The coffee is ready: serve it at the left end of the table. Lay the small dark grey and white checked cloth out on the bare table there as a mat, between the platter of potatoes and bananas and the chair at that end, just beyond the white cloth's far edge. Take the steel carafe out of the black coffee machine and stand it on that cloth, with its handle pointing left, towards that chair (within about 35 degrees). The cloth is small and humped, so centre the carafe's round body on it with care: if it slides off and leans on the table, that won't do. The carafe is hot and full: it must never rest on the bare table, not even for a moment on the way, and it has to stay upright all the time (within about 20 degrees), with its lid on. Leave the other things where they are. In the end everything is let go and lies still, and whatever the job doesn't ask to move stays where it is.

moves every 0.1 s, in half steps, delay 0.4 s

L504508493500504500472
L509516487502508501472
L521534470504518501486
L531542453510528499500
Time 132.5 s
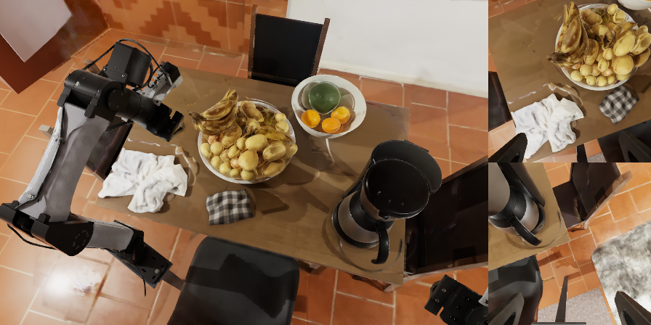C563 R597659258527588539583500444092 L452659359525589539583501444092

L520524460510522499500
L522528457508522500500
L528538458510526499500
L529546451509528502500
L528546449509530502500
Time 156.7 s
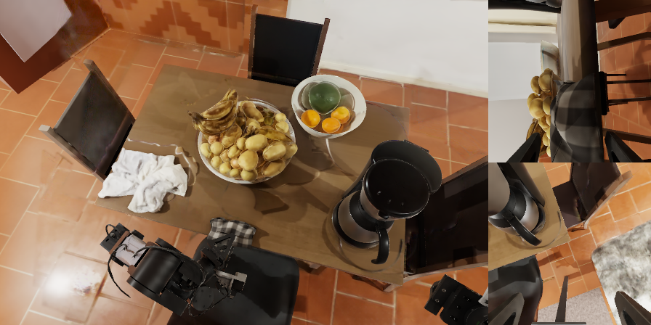C563 R597659258527588539583500444092 L491732305565514575493599487065

L499500504
L497500505
L499500504
L499500504
L497500505
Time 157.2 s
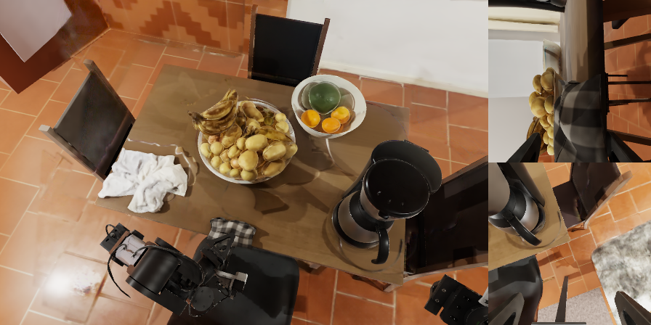C563 R597659258527588539583500444092 L491731305564513575495599487065

L497500505
L497502505
L497502505
L497502505
L497502505
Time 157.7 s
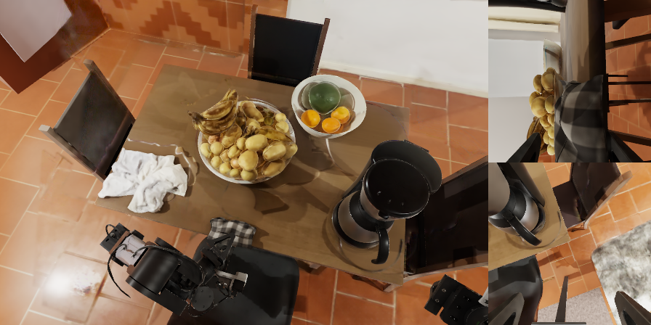C563 R597659258527588539583500444092 L491730305564513575495599487065

L497502505
L497500503
L496500499
L495494497499498502500
L495486497
L497476497488500493500
L499474496486500493500
L498472494484502494500
L502470493483502490500
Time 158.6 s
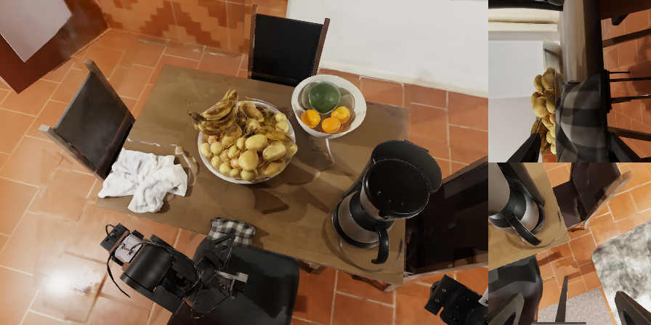C563 R597659258527588539583500444092 L490730305563514577491599490065

L506478490483502490500
L509492485482506494500
L511502480480508495500
L517506479480508495500
L519510477482510494500
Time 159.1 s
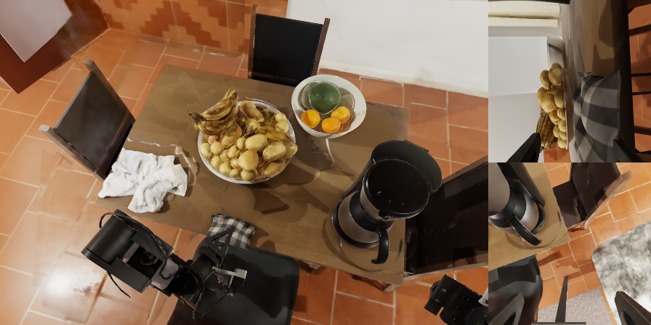C563 R597659258527588539583500444092 L488723306560514579492599489065

L519512477483510496500
L517512479485510498500
L515514479485510500500
L515514479485510500500
L512512482488510501500
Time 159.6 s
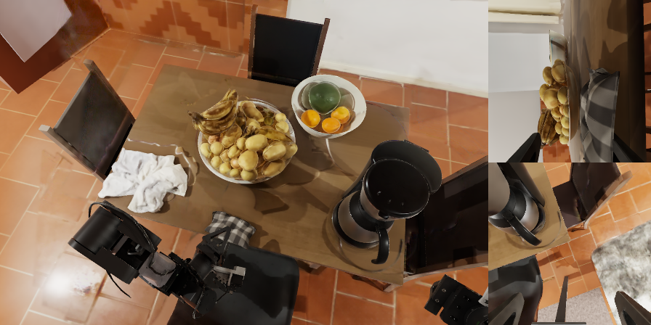C563 R597659258527588539583500444092 L488721307559514579494599487065

L507510488492508502500
L504506491494506502500
L503504495
hold
hold
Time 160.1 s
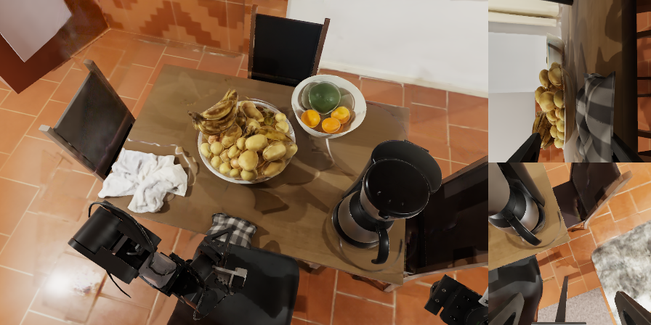C563 R597659258527588539583500444092 L490722305561518577494598482065

L496500501
L496500501
L496500501
L497500503
L497500503
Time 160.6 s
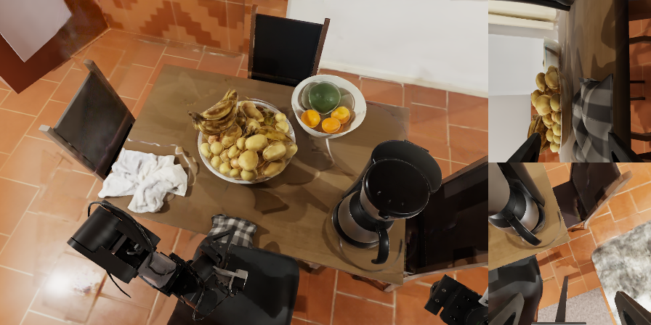C563 R597659258527588539583500444092 L490723304563520575494598479065

L497500503
L497500503
L497500503
L497496503504498501500
L497492503508498500500
L500490508510498497500
L500488515514498496500
L494500516516498506500
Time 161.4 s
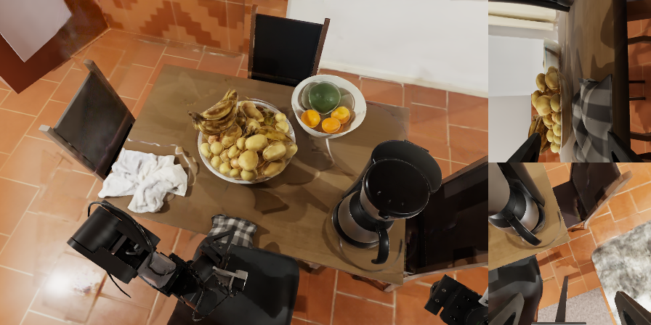C563 R597659258527588539583500444092 L490723304563520575493598480065

L489512521521496517500
L491510523516496512500
L493510520513496511500
L490512517512496513500
L493512514509496512500
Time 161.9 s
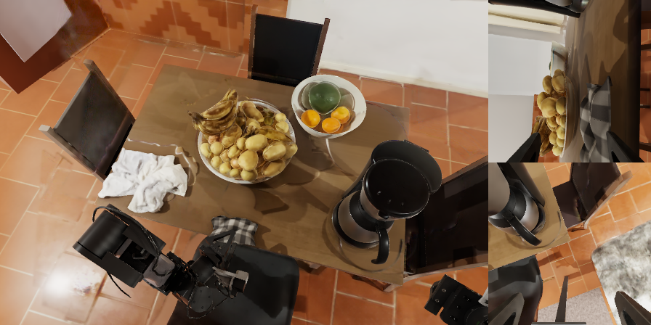C563 R597659258527588539583500444092 L492720304565514574499598482065

L493510512506496507500
L495508512503496505500
L495510512503496505500
L494508510
L495506505
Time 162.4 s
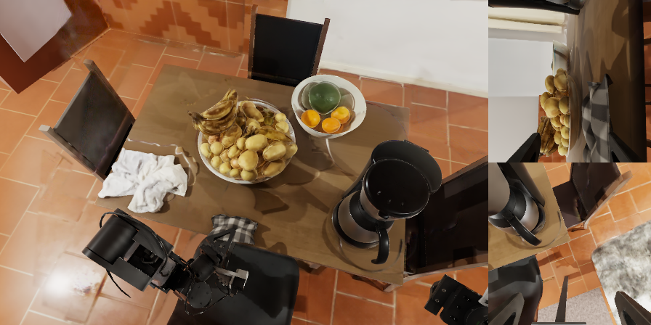C563 R597659258527588539583500444092 L491720305565513575497599486065

hold
hold
hold
hold
hold
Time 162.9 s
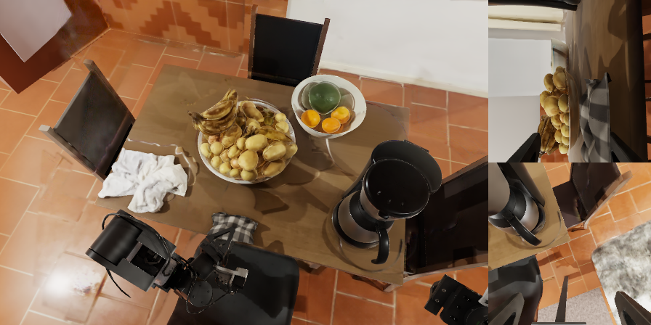C563 R597659258527588539583500444092 L491721306564513576495599487065

hold
hold
L502510499499500498460
L501518498499500498460
L499522498500500500460
L501514498500500500475
